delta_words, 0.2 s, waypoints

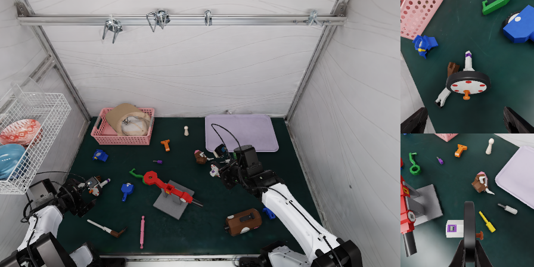R 84 713 417, -44 71 55, 77 -2 64, 12. L -463 815 378, 8 73 68, 66 47 -58, 89. Camera 900, 0 76 65, 100 0 0

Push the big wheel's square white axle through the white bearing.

R right 0 tipaway 0 close 12 L left 4 down 7 away 4 tipnear 1 ccw 1 tipleft 1
